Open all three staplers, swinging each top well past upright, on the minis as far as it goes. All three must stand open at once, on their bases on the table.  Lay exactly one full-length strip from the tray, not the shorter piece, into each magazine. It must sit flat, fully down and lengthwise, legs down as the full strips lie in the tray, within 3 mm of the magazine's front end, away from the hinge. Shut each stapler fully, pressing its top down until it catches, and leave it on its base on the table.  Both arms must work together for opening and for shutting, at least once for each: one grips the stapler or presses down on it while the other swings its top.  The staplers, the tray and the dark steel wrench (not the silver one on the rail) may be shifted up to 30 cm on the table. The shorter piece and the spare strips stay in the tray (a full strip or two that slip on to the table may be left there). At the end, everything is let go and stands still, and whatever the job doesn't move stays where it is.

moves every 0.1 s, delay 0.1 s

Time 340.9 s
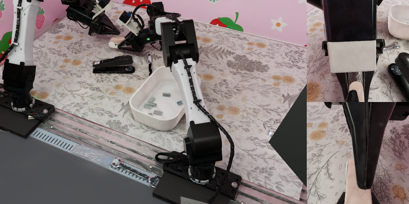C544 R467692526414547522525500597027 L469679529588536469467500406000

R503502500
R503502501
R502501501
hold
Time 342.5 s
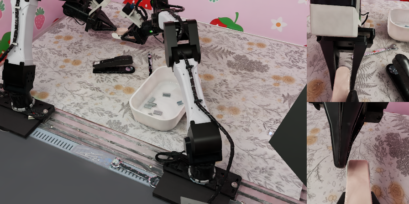C544 R470686532415545528528493596027 L465674530589535471469500405000

R497542492493498500490 L481492489498492515500
R497538493494498500490 L482498489497492516500
R497537493494498500490 L482501494498490516500
R497537493494498500490 L483505497498490515500
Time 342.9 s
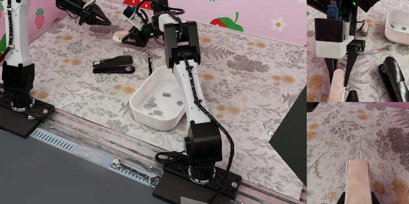C544 R471689531416546527528494596027 L461667526587542476474498403000

R497538493494498500490 L483508496497489514500
R497538493494498500490 L486507499498491512500
R497536493494498500490 L487507501499491511500
R497534494495498500490 L487507501499491511500
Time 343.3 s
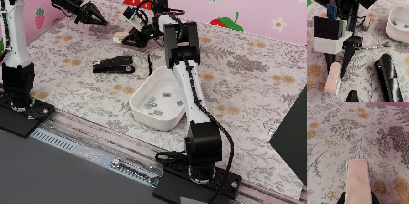C544 R471690531416546527528495596027 L458666524585549481482494402000

R497533494495498500490 L487507500499491510500
R497533494495498500490 L487506501500492509500
R497529495496498500490 L487506502500492509500
R496517496498498501490 L489508503500493508500
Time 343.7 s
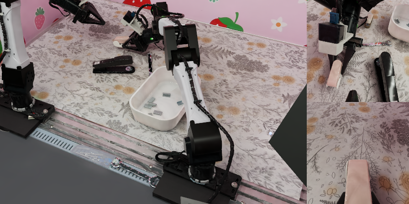C544 R471696530416548525528498596027 L456666523583554486488493401000

R497503498 L491509503500495507500
R498498500 L492509504500496506500
R499498500 L493509504500497505500
R499498500500499501522 L493508504501497505500
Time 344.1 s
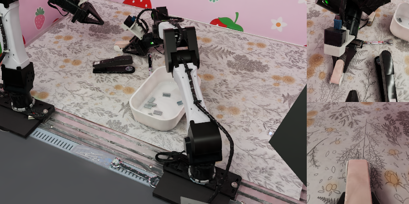C544 R471699530416548524527500596027 L456665523582555488491492401000

R499498500500499501522 L493508504501497504500
R499499500500499500519 L494507503501498504500
R500502498 L496504502
R501505498 L499501501
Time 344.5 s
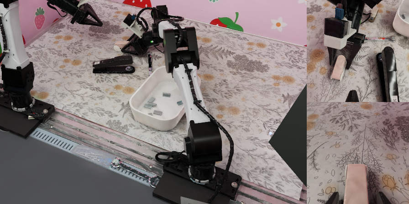C544 R470697530415546524526498596047 L454667524581558490493492401000

R501505498
R501504499
hold
hold
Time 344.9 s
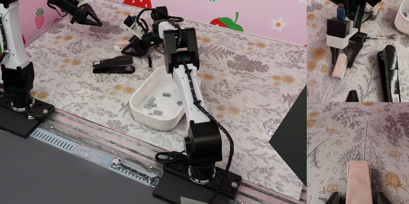C544 R471699530415547523526500597047 L454668524580559490494493400000

hold
hold
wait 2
R503495500 L501500500499500499540
R505490500 L501500500499500499540
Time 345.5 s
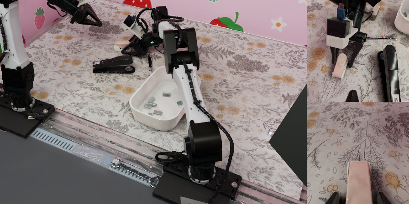C544 R471698530415547523526500597047 L454668524580559491494493400008

R511479498 L501500500499500499535
R515468497 L501500500499500499511
R522454497499505499500 L501500500500500499505
R527442497497508498500
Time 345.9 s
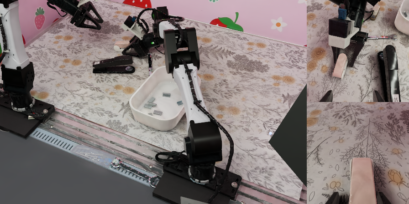C544 R472699528415549521526502597047 L454668524580559491494493400050

R526437499498509498500
R527440500497510499500
R527455496493511499500
R527471493490511499500
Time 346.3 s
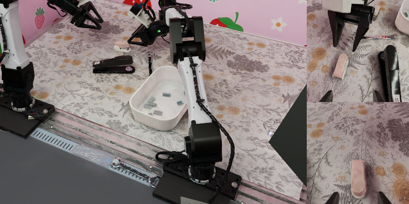C544 R479685528417549525531505595047 L454668525580559491494493400050

R523479494491510499500
R521482497496507500500
R518481500500505500500
R517479502503504500500
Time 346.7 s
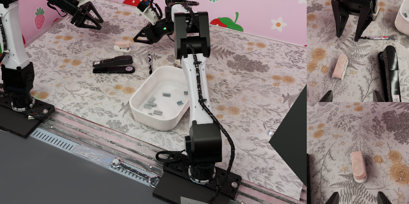C544 R484684526418551526538513592047 L454668524580559491494493400050

R516477503505504500500
R512476503505503500500
R508474507509502499500
R506473510512501498500
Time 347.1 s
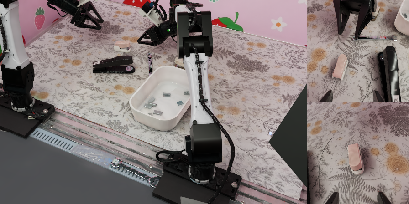C544 R488685526419552527540515591047 L454668524581559491494493400050

R506473512515500497500
R506474511514500496500
R506475510512501497500
R506476508509501497500
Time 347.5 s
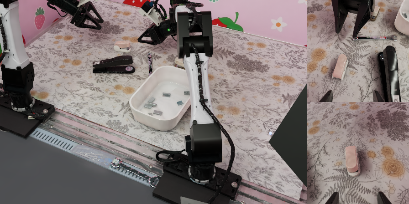C544 R488684527419551529539509592047 L454668524581559491494493400050

R506476508508502498500
R506476507507502498500
R506478506507502498500
R505478506506502499500
